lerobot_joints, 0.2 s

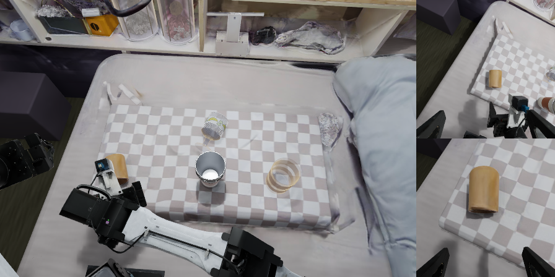R joints 74 136 122 -48 25 45, 222 281 106, 52 29 -80, 40 -91 -7, 87. L joints 42 72 100 -86 16 10, 220 386 348, 56 14 -82, 41 -90 12, 94. Camera 52 27 816, 44 3 -90, 6 -100 0
{"right_j1.pos": 74.4, "right_j2.pos": 136.5, "right_j3.pos": 122.1, "right_j4.pos": -47.7, "right_j5.pos": 25.3, "right_j6.pos": 45.3, "right_grip.pos": 92, "left_j1.pos": 42.2, "left_j2.pos": 72.3, "left_j3.pos": 100.4, "left_j4.pos": -86.0, "left_j5.pos": 15.8, "left_j6.pos": 10.5, "left_grip.pos": 99}

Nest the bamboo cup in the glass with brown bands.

{"right_j1.pos": 73.9, "right_j2.pos": 140.8, "right_j3.pos": 123.9, "right_j4.pos": -43.2, "right_j5.pos": 27.4, "right_j6.pos": 45.4, "right_grip.pos": 91, "left_j1.pos": 42.6, "left_j2.pos": 71.2, "left_j3.pos": 99.9, "left_j4.pos": -83.5, "left_j5.pos": 16.5, "left_j6.pos": 11.1, "left_grip.pos": 100}
